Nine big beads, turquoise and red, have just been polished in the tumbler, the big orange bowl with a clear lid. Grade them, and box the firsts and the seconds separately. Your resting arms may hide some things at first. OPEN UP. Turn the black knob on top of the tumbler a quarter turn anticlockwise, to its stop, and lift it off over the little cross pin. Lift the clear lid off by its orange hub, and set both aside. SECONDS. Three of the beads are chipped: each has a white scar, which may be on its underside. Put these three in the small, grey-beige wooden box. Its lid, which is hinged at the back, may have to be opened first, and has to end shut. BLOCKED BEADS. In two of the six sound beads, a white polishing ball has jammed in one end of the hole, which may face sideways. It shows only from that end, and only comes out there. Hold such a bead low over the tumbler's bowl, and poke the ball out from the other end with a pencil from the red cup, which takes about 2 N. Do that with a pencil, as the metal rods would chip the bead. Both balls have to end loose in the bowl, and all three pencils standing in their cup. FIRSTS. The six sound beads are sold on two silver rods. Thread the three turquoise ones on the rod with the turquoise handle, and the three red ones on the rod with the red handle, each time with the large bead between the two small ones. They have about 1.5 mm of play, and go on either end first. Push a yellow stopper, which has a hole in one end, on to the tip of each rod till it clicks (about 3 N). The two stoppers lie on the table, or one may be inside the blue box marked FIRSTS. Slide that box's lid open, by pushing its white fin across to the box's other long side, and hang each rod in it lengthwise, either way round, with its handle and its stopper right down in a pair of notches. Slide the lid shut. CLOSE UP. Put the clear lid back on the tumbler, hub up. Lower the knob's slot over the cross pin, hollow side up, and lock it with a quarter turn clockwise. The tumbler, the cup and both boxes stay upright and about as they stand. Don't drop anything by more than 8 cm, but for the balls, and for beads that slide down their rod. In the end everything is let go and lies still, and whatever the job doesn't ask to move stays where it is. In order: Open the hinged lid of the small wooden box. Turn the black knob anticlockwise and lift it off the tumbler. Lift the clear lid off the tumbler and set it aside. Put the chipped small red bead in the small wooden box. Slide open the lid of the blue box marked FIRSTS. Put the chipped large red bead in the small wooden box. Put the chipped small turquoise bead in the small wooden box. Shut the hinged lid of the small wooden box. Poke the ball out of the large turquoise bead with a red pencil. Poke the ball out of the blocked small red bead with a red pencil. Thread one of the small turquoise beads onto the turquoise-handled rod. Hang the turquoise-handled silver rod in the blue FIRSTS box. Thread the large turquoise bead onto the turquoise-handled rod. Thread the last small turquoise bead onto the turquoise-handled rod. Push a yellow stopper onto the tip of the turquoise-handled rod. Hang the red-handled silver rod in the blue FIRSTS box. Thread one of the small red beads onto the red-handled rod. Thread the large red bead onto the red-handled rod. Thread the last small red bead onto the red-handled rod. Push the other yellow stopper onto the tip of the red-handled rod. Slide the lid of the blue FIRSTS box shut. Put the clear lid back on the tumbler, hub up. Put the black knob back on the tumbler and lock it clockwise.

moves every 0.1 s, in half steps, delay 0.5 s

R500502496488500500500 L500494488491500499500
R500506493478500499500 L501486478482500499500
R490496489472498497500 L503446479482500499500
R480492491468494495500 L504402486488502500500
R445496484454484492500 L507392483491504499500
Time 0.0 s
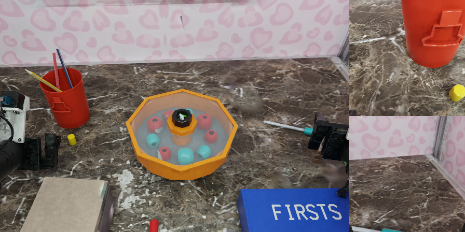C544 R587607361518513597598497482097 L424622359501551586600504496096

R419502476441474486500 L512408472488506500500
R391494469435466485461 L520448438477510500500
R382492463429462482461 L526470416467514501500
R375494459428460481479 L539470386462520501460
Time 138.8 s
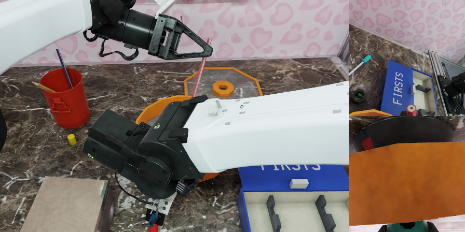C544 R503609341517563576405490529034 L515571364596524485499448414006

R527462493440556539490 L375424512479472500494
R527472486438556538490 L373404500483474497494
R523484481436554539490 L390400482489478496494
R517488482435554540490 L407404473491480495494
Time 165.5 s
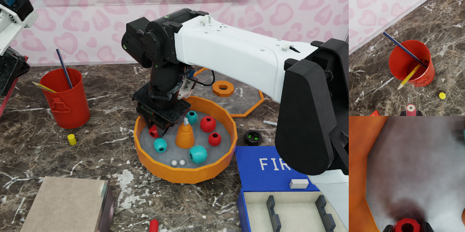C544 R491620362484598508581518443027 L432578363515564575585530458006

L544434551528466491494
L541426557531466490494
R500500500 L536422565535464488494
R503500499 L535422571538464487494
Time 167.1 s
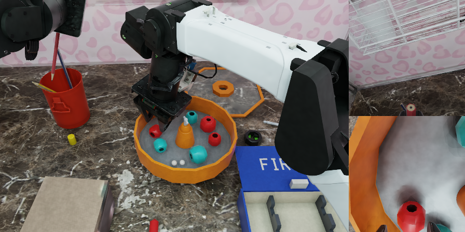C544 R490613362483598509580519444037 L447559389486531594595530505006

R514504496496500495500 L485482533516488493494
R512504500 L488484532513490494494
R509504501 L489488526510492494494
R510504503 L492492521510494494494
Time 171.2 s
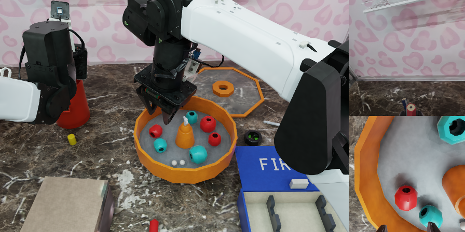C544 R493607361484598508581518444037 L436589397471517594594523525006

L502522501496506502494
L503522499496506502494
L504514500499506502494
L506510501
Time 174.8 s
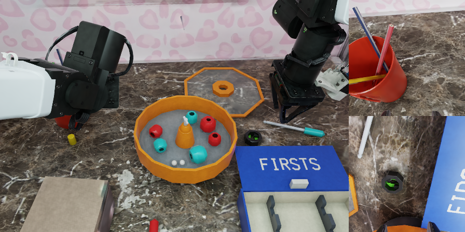C544 R557605362495600508505508401037 L458598373477560576597515517036

R547532523492522498500 L572528405433490479500
R517526510491510499500 L557526422441494482500
R502522504491504499500 L528532444452494488500
R499522502491502499500 L510534467458494492500
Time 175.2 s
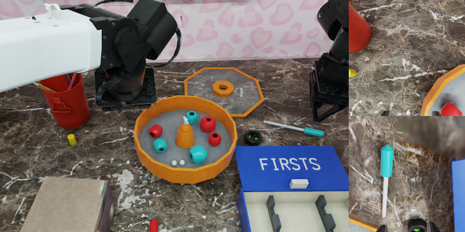C544 R579612369498600504475504403037 L478601363486586550598505518036

R498524499489502498500 L497524473470494496500
R498526499488502500500 L493510477479496500500
R499524497491500499500 L488496477486496501500
R499514495493500500500 L490490478489498503500
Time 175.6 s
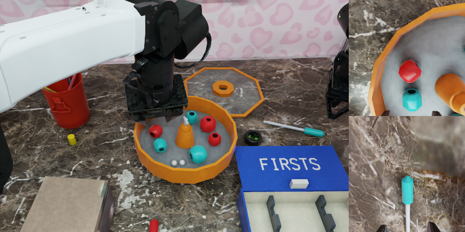C544 R587613373500600505463504407037 L492605355498597524598497520036

R499502495 L491490481491498504500
R499500497 L490492482493498505500
R498500499 L489496484493498505500
L489500487494498503500
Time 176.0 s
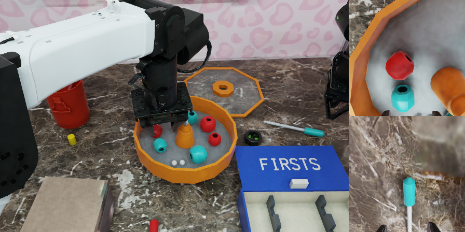C544 R587615373500600502463502407037 L494610353501599513598496521036

L493500491
hold
hold
hold
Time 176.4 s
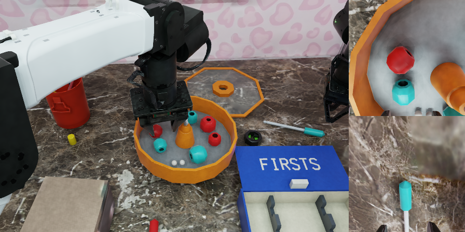C544 R587616372500600500462500407037 L494609352502599511598496521036

hold
R498524508503496499500 L500514504503498499500
R494546515505494499500 L501528505
R495548513504494500500 L501528505503496499500
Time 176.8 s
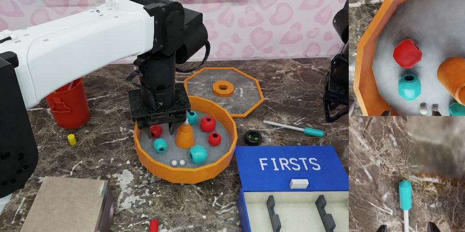C544 R587616373500600500463500407037 L493609351500600509598498522036

R495556509500494500500 L501530505
R499550506 L502526508
R498548503 L501528505
R497544498500494500500 L501522505503498499500
R497538501500494500500 L502516508
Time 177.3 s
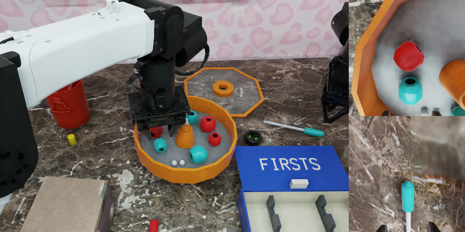C544 R587619373500600501463501407037 L492611351500600508597499523036

R497532501 L500516507
R499530502 L500518504
R498528499 L499522502
R499528497 L499520502
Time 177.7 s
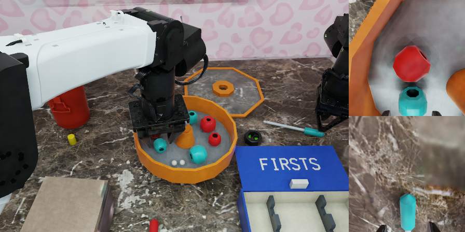C544 R586626374500600500464500407037 L492616351499600507597499524036

R500530496 L499522502
R500524496 L499518502
R499520497 L501514503
R499514497 L501510503
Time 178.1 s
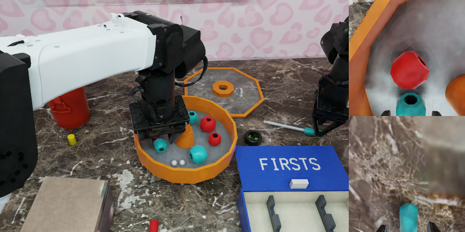C544 R586630374500600500464500407037 L493617351500600508597498524036

R500512496 L499510502
R499512495 L499512502
R500512493 L499512502
R499508495 L497510501
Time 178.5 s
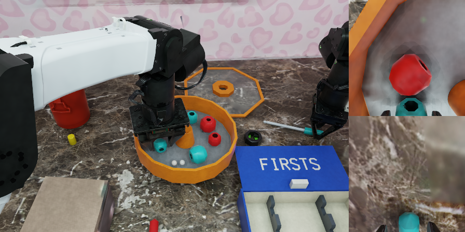C544 R586632374500600500464500407037 L493619351500600509597498524036

R499504497 L497508501
L497504501
hold
hold
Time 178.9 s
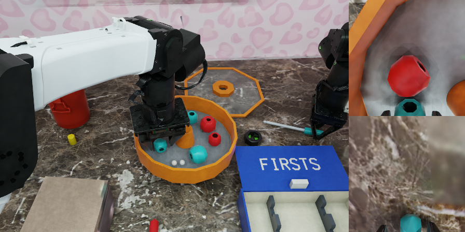C544 R586633374500600501465500406037 L493619352500600509597497524036

hold
R500500496497500501469 L496502495498500503479
R499500490496500500469 L493502491495500504479
R498474487495500501485 L490476485494500506488
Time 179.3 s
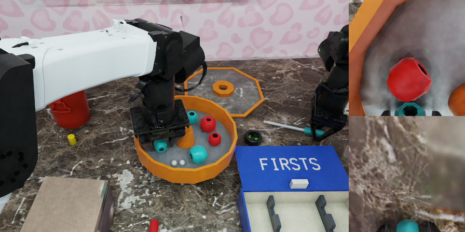C544 R586634374500600500466500406037 L493620352500600509597497524036

R498448483493500500491 L487450479493500508490
R494430490495500504491 L494422487498498503490
R490416501503500506491 L503402499507498500490
R470422508508496518490 L508404514524490495490
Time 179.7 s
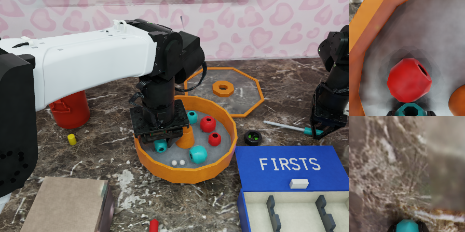C544 R586634374500600500466500406016 L493620352500600509597497525026

R448430506510494531490 L510412522535482492490
R414428505514490552490 L526410527554470487490
R389422507517488566490 L547390534573462478490
R378418507519486574490 L567378537588458473490
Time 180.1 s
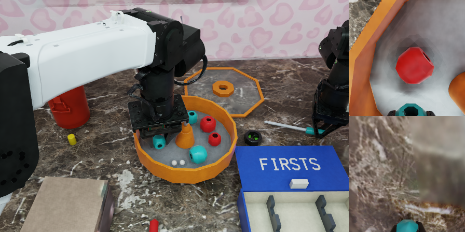C544 R586630372500600497466497406016 L492612352500600509597498525026

R372418504519484578490 L577376543593456469490
R374422501516484579490 L578382546595454468490
R375426499515484578490 L575390546594452467490
R389432500515486569490 L568392542594452467490
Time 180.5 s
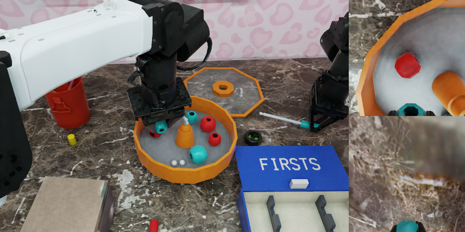C544 R580626372487599497470493405016 L493607354499598521594494533026

R402438498513488561490 L564388537595452465490
R436450499511494541490 L558394532594452467490
R466456503509498524490 L555408525590454469490
R484462504509500517490 L550446518571464477490
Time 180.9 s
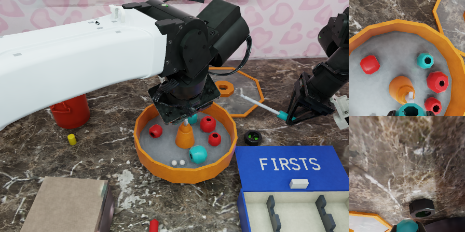C544 R564621373456590499479489403016 L505597356500583556587472541026

R490462506509500512490 L546476508552472486490
R490462506507500511490 L527478505534482490490
R491464504507502511490 L512470503522488490490
R491462504507502511490 L505456503516492489490
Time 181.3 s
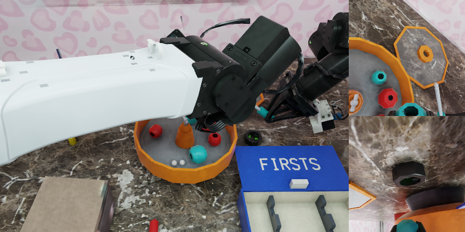C544 R552618371437578498487487402016 L517587360496553585574445538026

R491464504507502511490 L502456501513494489490
R493464505506502510490 L503460499512496491490
R495470504505502507490 L504462500510496492490
R498482503 L505466499509498493490
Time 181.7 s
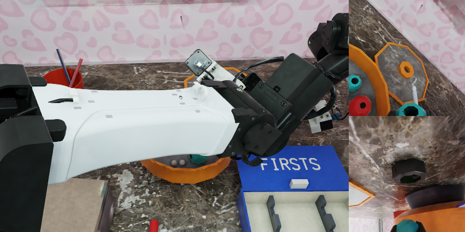C544 R552618371436577498487487402016 L524588361488534593569436533026

R499492502 L504472498506500494490
L505482496
L502490497
L499490497
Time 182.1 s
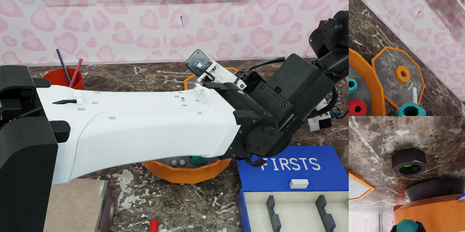C544 R550615372434575499488488401016 L523587362486531594567433532026

L498492499
L498492499
L498492499
L498492499
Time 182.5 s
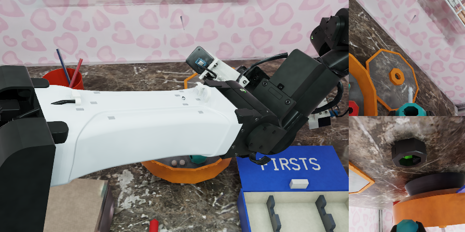C544 R550613372432574500488489401016 L524584362486528595565430531026

L498494499
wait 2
L500504500
L500504500
L500504500
L500504500
